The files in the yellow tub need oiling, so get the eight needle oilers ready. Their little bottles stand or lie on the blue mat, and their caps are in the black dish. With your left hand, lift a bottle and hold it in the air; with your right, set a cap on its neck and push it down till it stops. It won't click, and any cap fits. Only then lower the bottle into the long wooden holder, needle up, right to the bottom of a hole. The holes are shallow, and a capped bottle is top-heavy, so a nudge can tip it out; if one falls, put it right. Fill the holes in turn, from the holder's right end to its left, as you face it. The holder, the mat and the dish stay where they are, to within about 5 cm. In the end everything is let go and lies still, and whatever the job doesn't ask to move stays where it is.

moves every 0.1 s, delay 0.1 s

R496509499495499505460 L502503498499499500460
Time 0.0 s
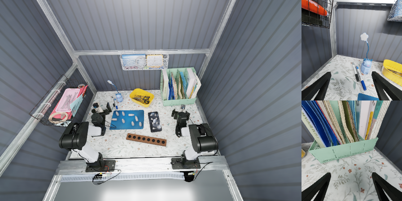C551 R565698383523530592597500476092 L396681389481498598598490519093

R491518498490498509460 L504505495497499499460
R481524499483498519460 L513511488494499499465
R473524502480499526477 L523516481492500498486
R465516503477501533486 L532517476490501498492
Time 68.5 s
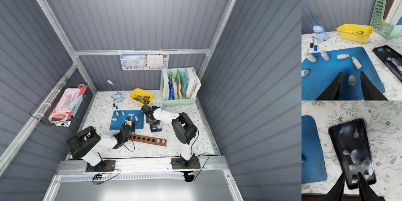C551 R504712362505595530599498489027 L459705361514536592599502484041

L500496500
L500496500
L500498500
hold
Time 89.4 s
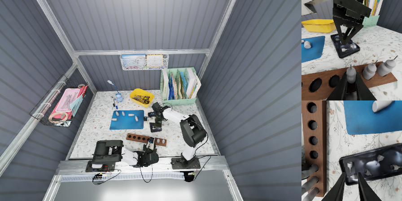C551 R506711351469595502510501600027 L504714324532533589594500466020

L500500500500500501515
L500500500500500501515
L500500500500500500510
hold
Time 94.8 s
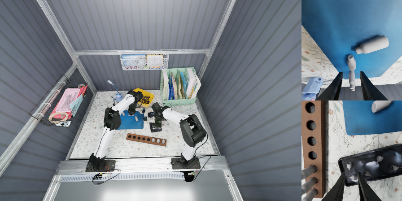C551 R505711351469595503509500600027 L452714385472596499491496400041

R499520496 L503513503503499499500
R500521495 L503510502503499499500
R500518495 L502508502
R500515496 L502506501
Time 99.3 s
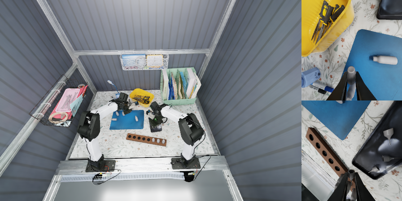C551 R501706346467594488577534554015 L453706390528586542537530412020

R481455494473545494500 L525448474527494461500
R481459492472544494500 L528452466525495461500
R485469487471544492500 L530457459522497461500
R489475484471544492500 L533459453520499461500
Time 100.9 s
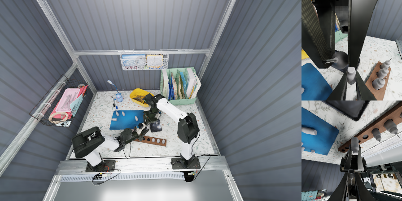C551 R488683340457585469559500419015 L493699340580524554556500417020

R502505498 L501482505505498494500
R502505498 L500482504505498494500
R502505498 L501482504505499494500
R502505498 L501482504505499494500
R502504498 L501483503505499494500
R501503499 L501484502504499495500
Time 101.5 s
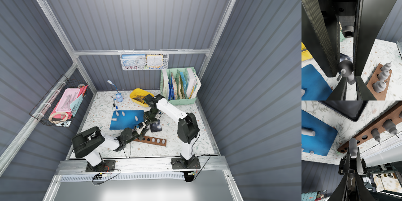C551 R488684339458585468558499419015 L494698341580522555557500418020

L501488502503499496500
L500493501502500498500
L500495501
L500497500
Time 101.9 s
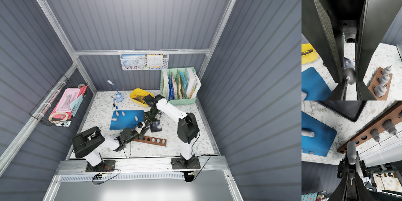C551 R489685339458585468558498419015 L494695342580518557558501418020

hold
hold
hold
L500502499
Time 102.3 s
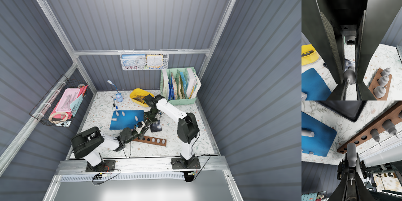C551 R489685339458585468558498419015 L494694342581516557558501418020

L500502499
L500502499
L500502500
hold
L500502499
L500502499
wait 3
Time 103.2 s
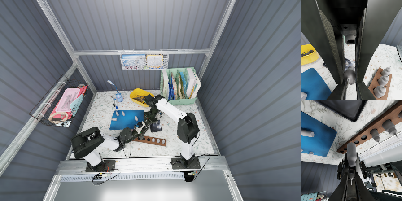C551 R489685339458585468558498419015 L494694342580517557558501418020

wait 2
R504502502502500498500
R507505504504501496500
R510507507506501493500
R512507510508500492500
R512504511508500492500
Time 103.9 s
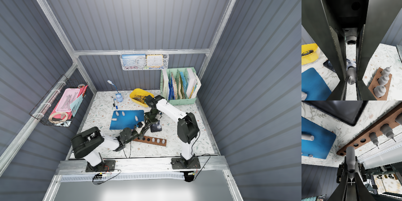C551 R490687340462587469558497418015 L494694342580517557558501418019

R512503510508500492500
R510502509507500494500
R511502510507500494500
R510502509503501498500
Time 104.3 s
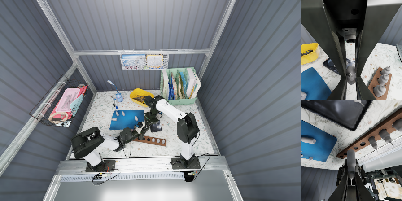C551 R491688340465589472558497419015 L494695342581518556557501418019

R510502509500501503500
R510502508494501511500
R509502508489500517500
R508502506486500522500
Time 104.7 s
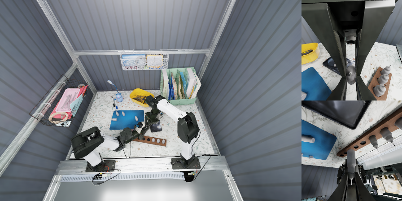C551 R491688340458585468558497419015 L494695342581518556557501418019

R506503505485499524500
R505504504485499524500
R503504502486499524500
R502504501489499520500 L500497501
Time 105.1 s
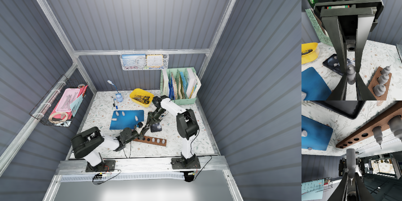C551 R492688341439564454557496418015 L494695342581519556557501418019

R501504500492499518500 L500496501
R501504500495498513500 L500495501
R501504500497498509500 L501494501502499498500
R502503500499498505500 L501494501502499498500
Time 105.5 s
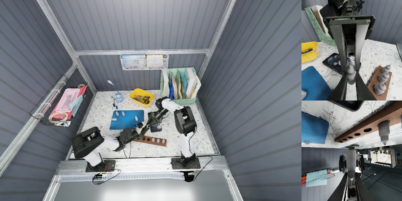C551 R492689341430548448558497418015 L494696341580520556557501418019

R502502500500499503500 L501493501502499497500
R502501499 L501494502502499497500
R502502499 L501495502
R503503499 L501497501
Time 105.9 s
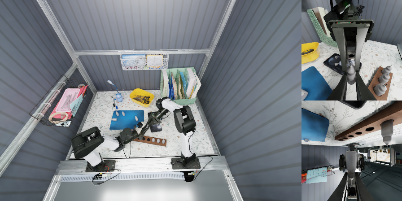C551 R492689341428545448558499419015 L493695342580518557558501419019

R503504499 L501498501
R502504498 L501498501
R502504498
R502504498
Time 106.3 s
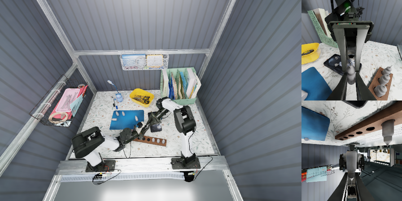C551 R492689341427544448558500419015 L494695342580518557558501419019

R502503499
R502503499
R501502499 L501498501
R501502499 L501498501
R501502499 L501497500
